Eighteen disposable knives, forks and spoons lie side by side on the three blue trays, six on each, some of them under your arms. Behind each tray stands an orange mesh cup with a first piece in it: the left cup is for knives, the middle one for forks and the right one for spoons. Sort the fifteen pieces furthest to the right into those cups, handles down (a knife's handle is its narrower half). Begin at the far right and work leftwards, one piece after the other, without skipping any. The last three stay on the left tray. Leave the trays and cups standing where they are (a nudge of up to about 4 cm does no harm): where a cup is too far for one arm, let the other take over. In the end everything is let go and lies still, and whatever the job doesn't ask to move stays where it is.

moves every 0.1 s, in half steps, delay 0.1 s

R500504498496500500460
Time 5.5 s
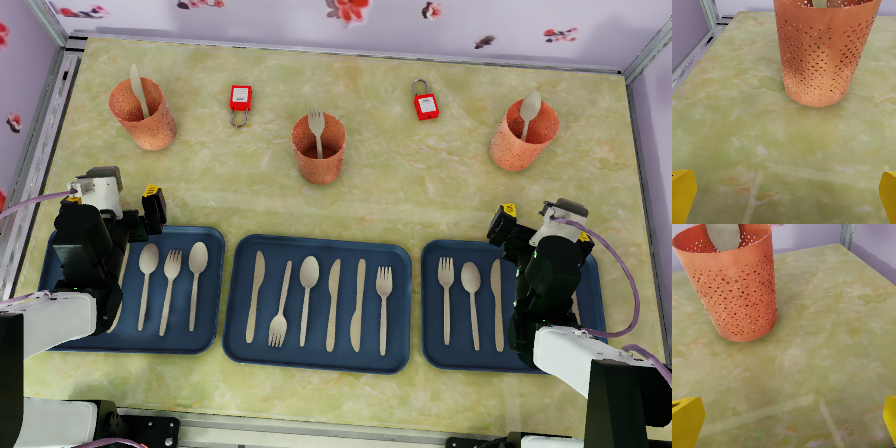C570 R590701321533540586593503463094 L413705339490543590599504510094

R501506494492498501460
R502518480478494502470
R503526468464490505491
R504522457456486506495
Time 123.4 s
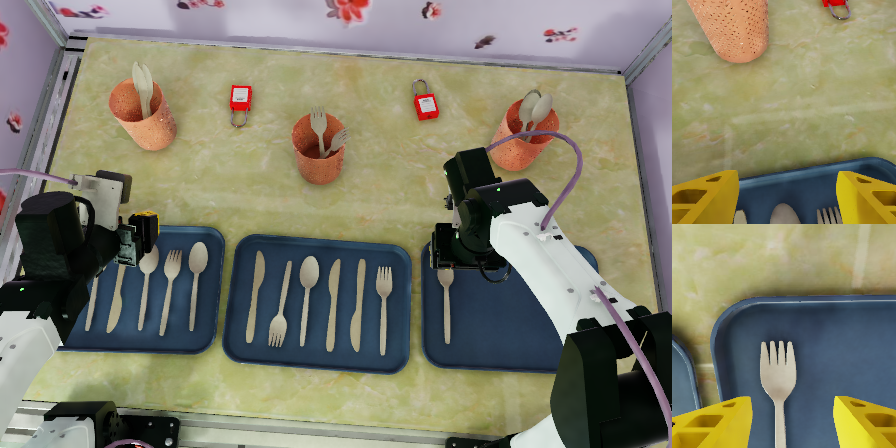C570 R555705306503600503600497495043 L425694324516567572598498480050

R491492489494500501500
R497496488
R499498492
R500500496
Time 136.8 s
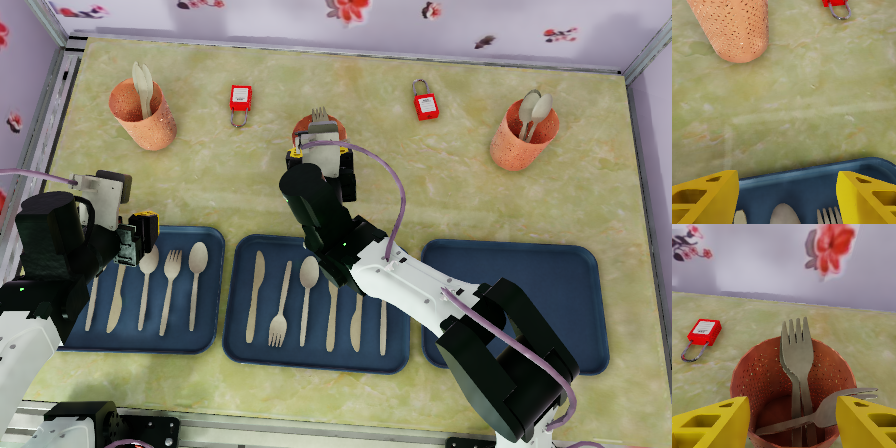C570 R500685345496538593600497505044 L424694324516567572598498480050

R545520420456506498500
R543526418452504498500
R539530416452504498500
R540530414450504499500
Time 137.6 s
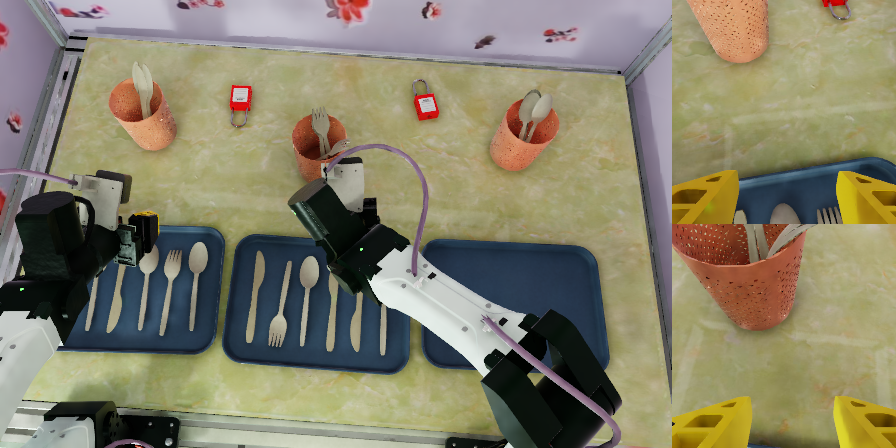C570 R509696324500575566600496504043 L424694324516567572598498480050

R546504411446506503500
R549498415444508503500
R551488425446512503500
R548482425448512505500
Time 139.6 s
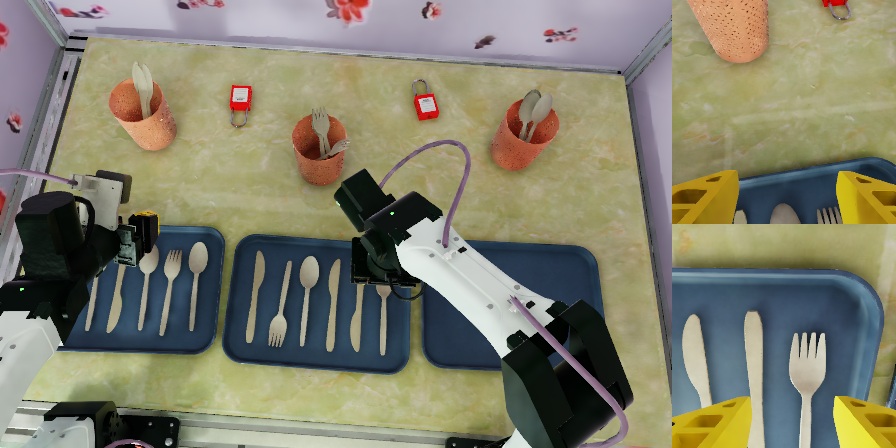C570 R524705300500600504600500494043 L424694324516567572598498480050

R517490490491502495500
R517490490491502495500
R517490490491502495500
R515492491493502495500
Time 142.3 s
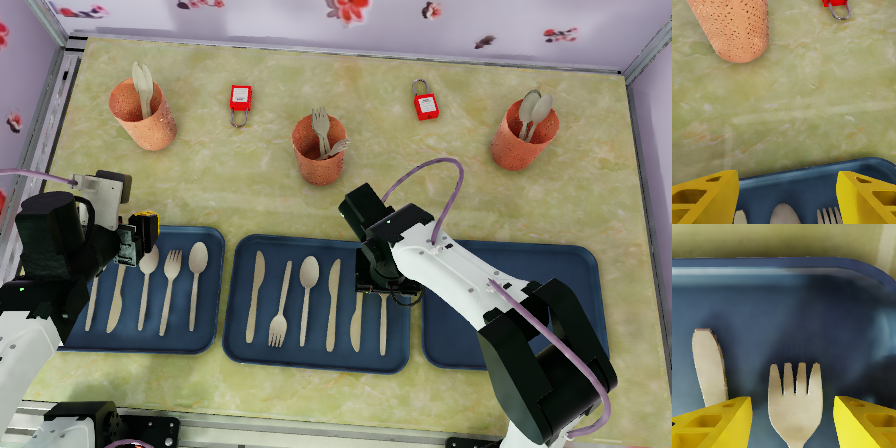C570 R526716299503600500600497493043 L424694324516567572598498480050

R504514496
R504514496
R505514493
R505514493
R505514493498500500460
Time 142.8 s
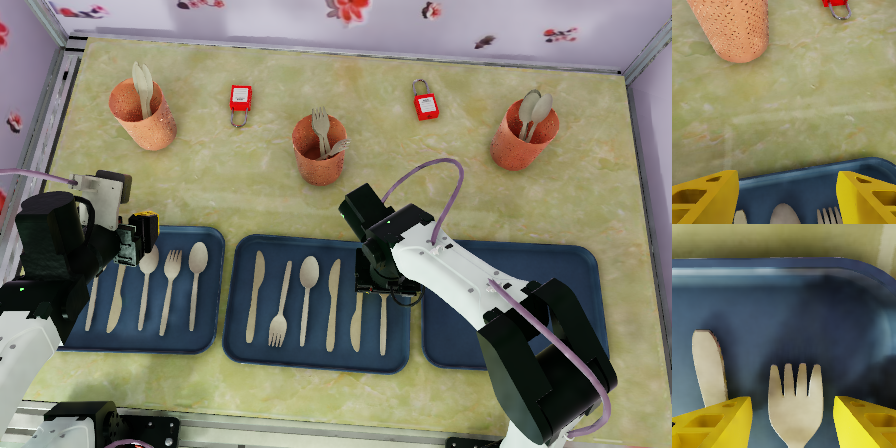C570 R526717299503600501600497493043 L424694324516567572598498480050

R505514493498500500460
R509514491498500496475
R509512491500500496475
R509500493500500496475
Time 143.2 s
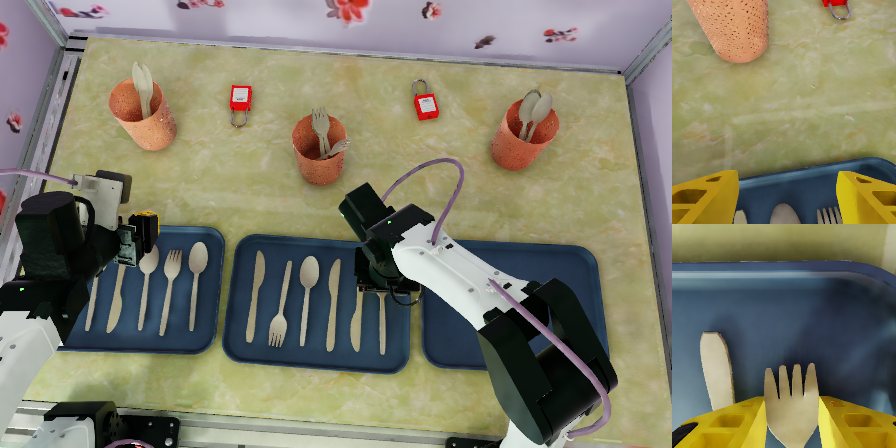C570 R525717299501600501600499493026 L424694324516567572598498480050

R509488493
R509466493
R509444493
R509430493
R506418497
R501424506
R501436506506500501490
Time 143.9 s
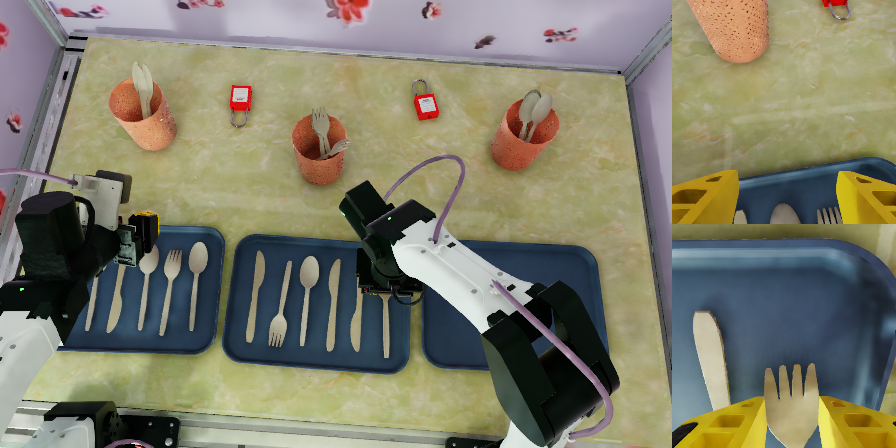C570 R526713298503600498600497493026 L424694324516567572598498480050

R501450506
R501458506
R499458508508500501490
R497458510508500503490
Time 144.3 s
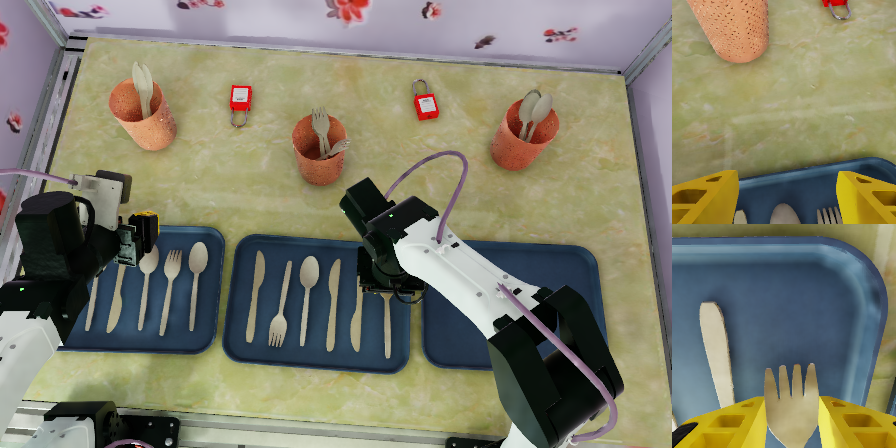C570 R527711297504600497600496493026 L424694324516567572598498480050

R499462510508500503490
R499474508506500501490
R502490502
hold
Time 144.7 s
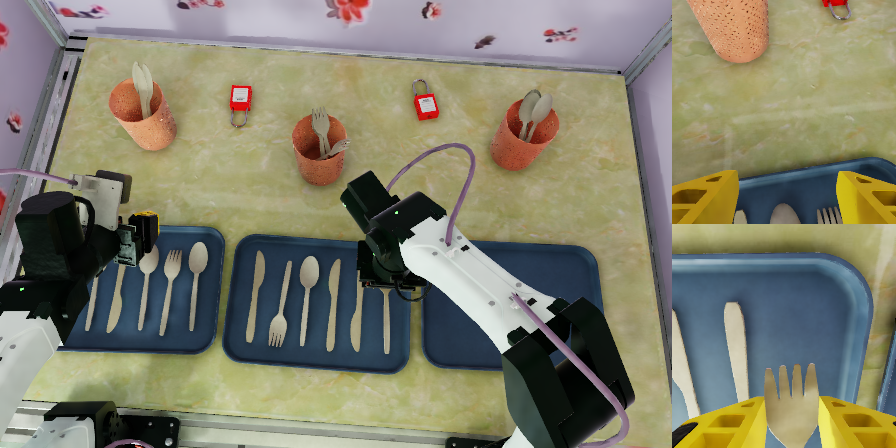C570 R526706299501600500600499493026 L424694324516567572598498480050

R504504500
R502504500
R500504500
hold
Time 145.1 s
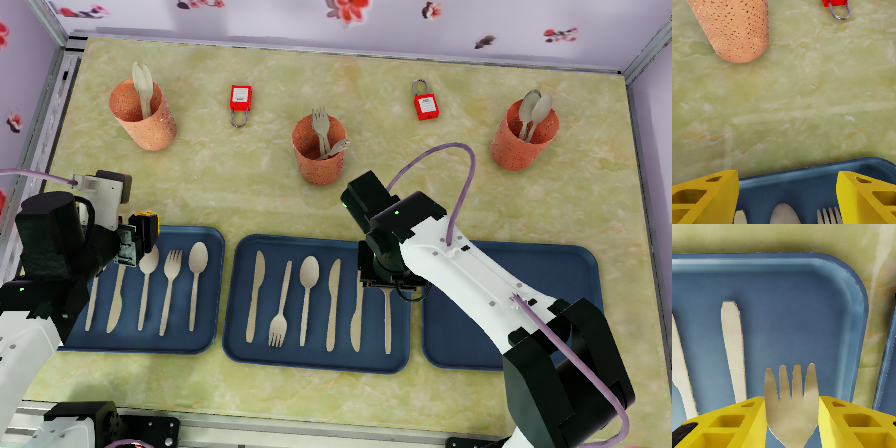C570 R526706298502600500600498493026 L424694324516567572598498480050

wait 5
R497494512506498499490
R492484527512496499490
R486468549522494500490
R480452568532492503490
R477444578538492503490
R475440583540490502490
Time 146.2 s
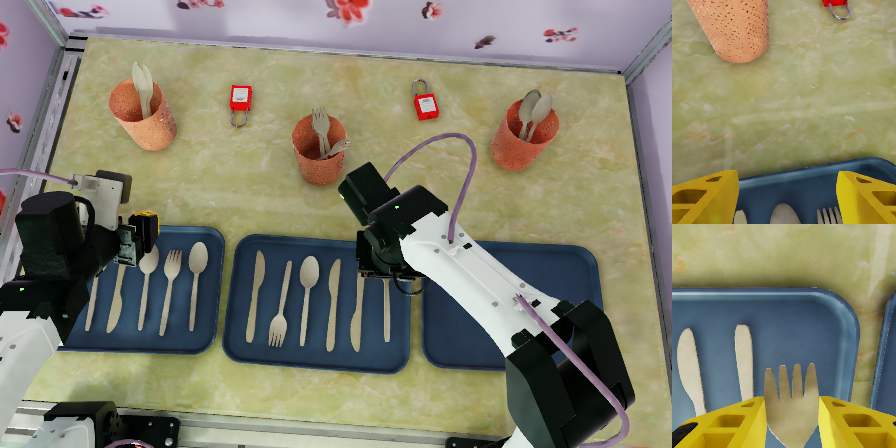C570 R526702304503600509600497493026 L424694324516567572598498480050

R472434589543490504490
R470430591545490504490
R468428591547490504490
R468428591547490504490
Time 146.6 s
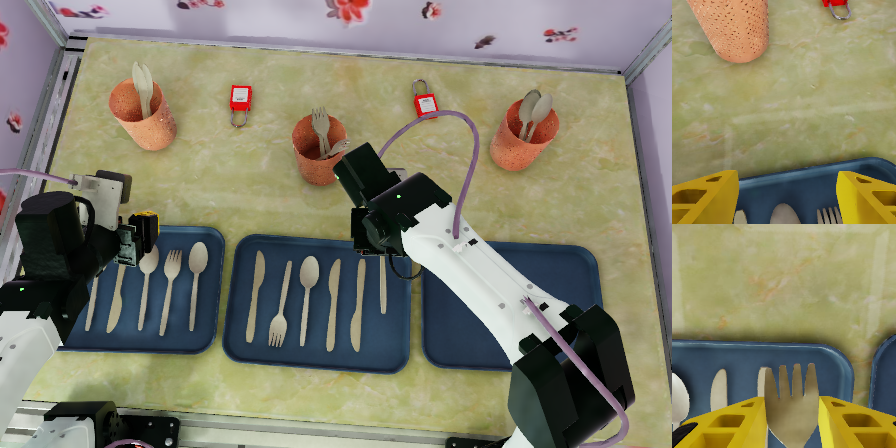C570 R524696312503597522600498495026 L424694324516567572598498480050

R464424594549490504490
R460420594549490506490
R456418596549492506490
R454418594549492506490
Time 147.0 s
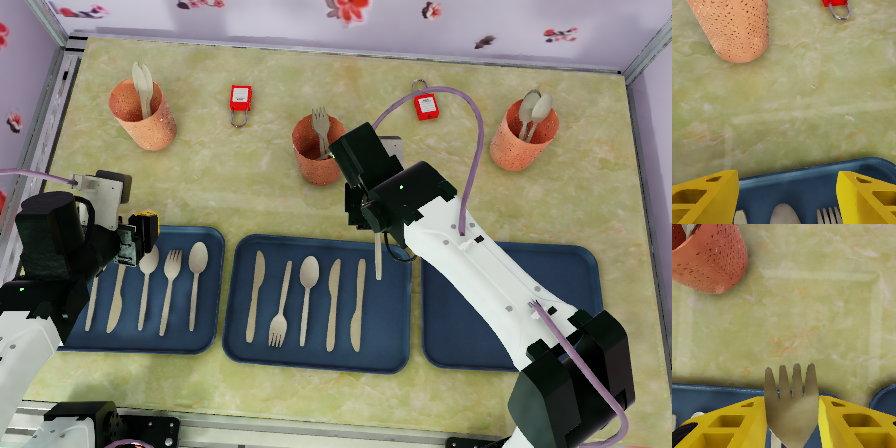C570 R521685324501591542600499498026 L424694324516567572598498480050

R452420595549492506490
R450426595549494504490
R448430595549494504490
R446428595551494503490
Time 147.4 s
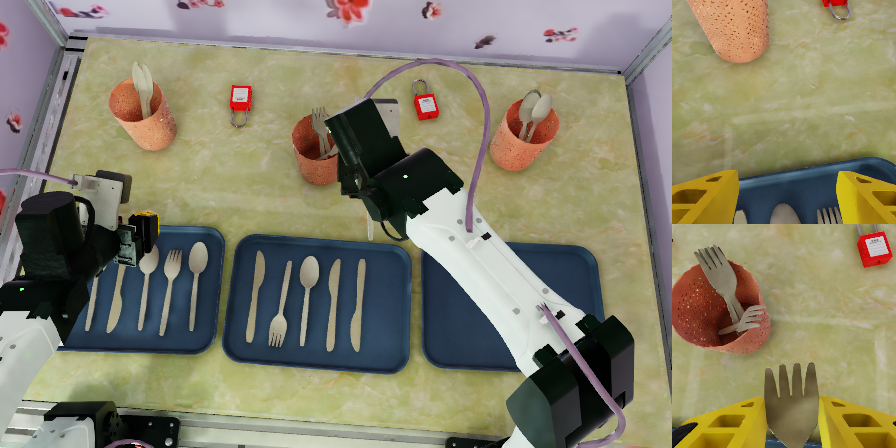C570 R517673335499580560600502500026 L424694324516567572598498480050

R444422595553494505490
R443412598557496507490
R441410598557496509490
R438412594555498511490
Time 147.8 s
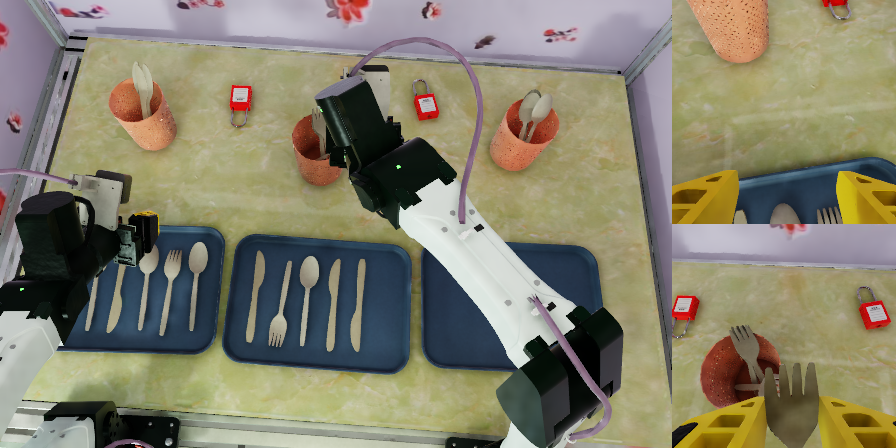C570 R513664346498567574600502501026 L424694324516567572598498480050

R442410590557498513490
R443406583559498513490
R449400575562500515490
R452392569564500516490
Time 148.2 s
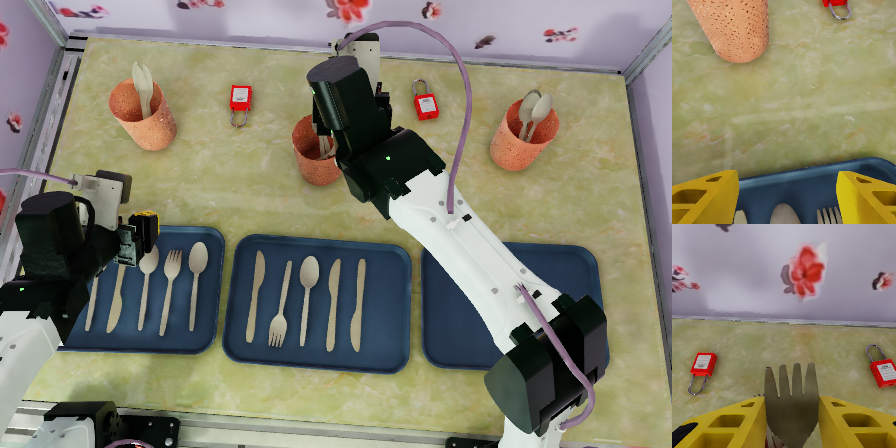C570 R509656356496550587600505502026 L424694324516567572598498480050

R451420561558502515490
R451452557551502513490
R454496542541502508490
R456528528531500505490
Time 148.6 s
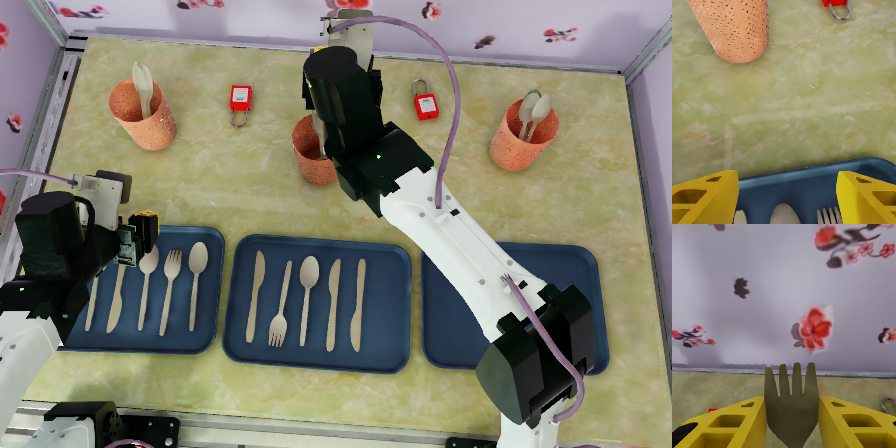C570 R505648364496530595600509501026 L424694324516567572598498480050

R465554511522500500490
R468564501518500500490
R469568495516498499490
R471568491516498499490
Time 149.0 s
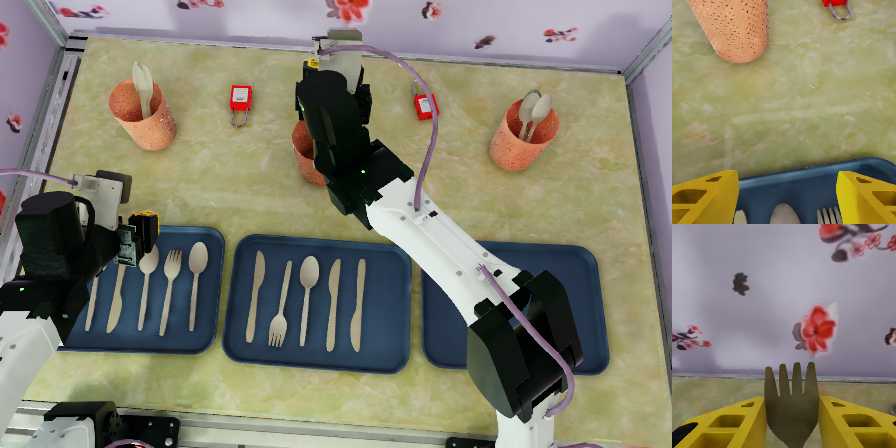C570 R503657364498525597600507501026 L424694324516567572598498480050

R473566488514498499490
R475568486512498499490
R477564486510498499490
R477560486508498499490
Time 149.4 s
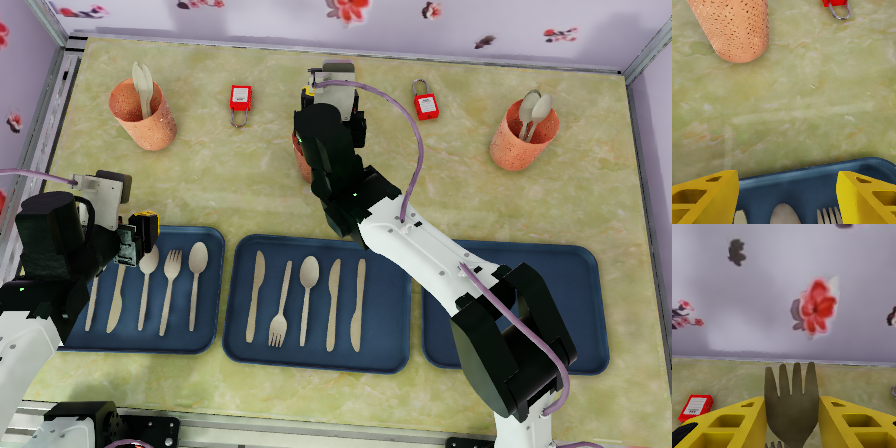C570 R503669361499525597600504500026 L424694324516567572598498480050

R477548490508496499490
R479542492508496499490
R479536492506496499490
R479536492506496499490
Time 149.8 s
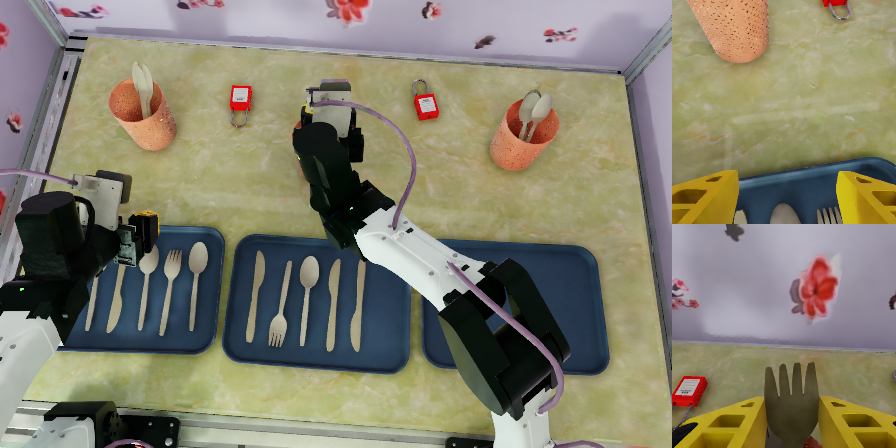C570 R503676359499526596600501501026 L424694324516567572598498480050

R479534492504496500490
R479534492504496500490
R481532494
R481532494504496498490
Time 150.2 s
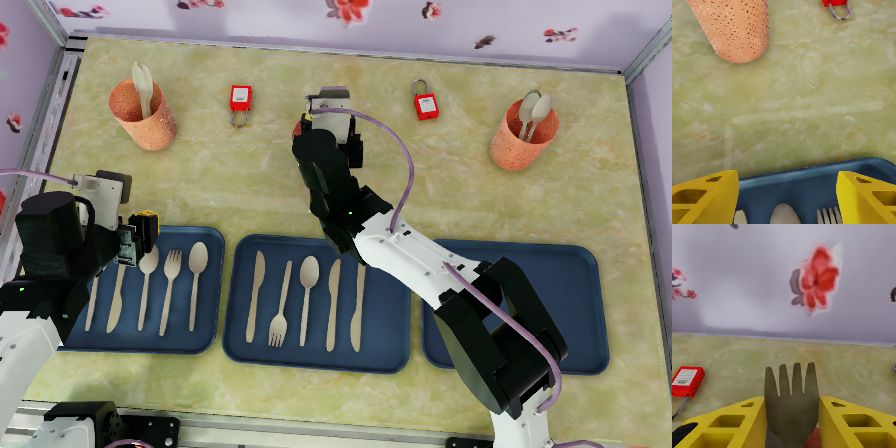C570 R502679358499527596600500501026 L424694324516567572598498480050

R481534492
R479530494
R479524494504496500490
R480518496506496501490
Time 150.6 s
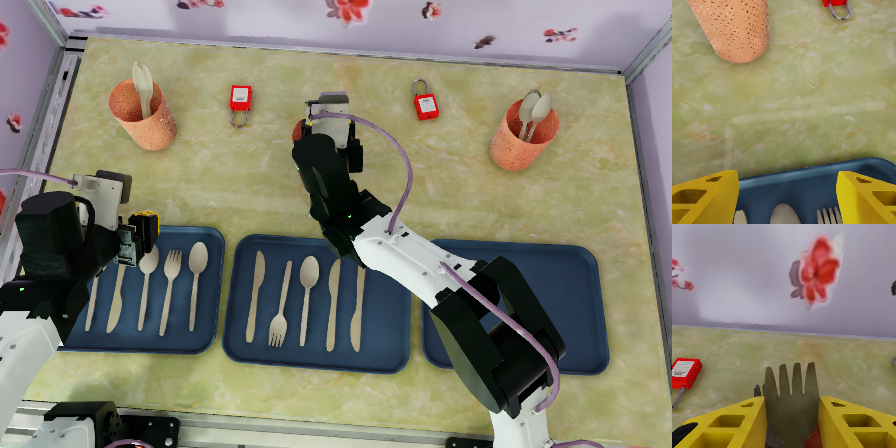C570 R502682358499529596600499501026 L424694324516567572598498480050

R482514498506496501490
R482514498506496501490
R482514498506496501490
R484512497506496501490
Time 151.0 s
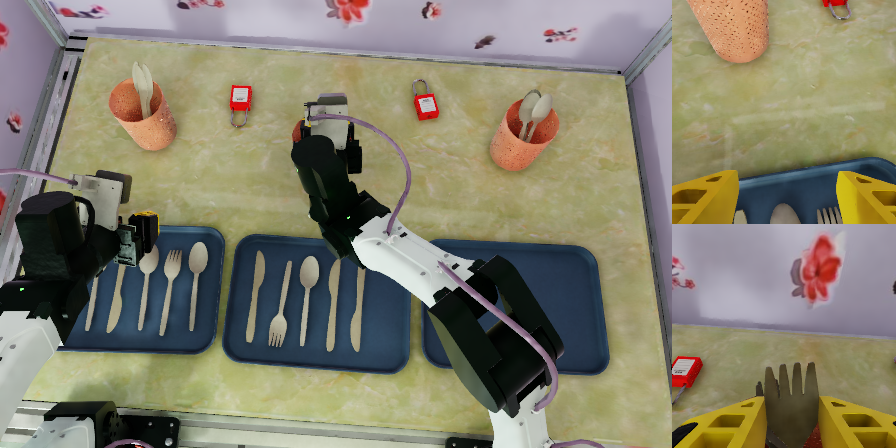C570 R502683358499528596600499501026 L424694324516567572598498480050

R488504499
R494494503
R496488504
R498494502
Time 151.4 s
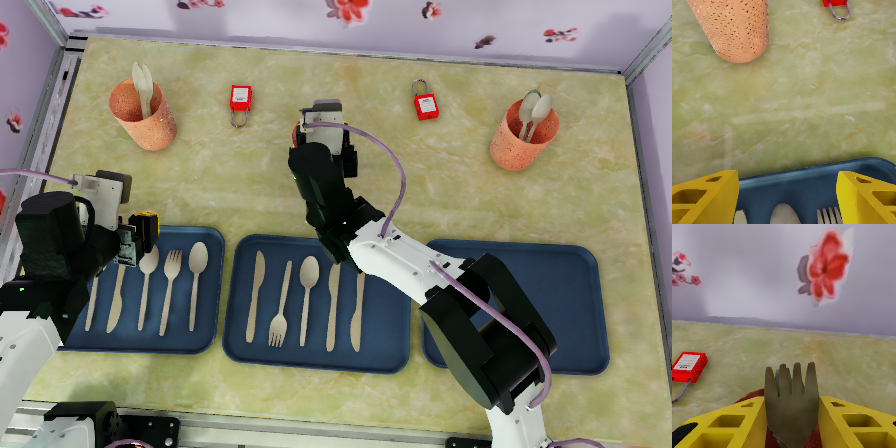C570 R500684357498527596600499503026 L424694324516567572598498480050

hold
hold
hold
hold
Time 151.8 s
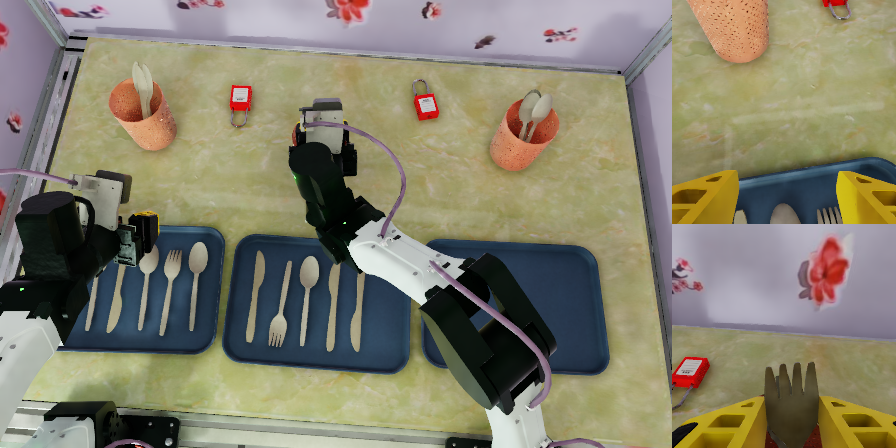C570 R500683357497525597600499503026 L424694324516567572598498480050

R500502500498500500522 L508502497501508506482
R500502500498500500522 L515504493501514512482
R500502500498500500519 L527506488500528522490
L538510480501538530500
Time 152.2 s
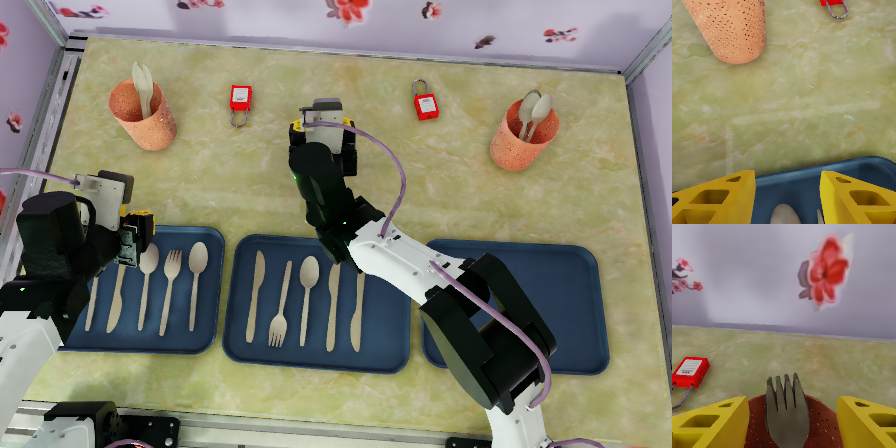C570 R500683357497525597600499503046 L426694324517567572597500477033

R500502498 L542512474499544534500
L541516470497544538500
R501496490 L539516466497546538500
R502490480 L537516467498546540500
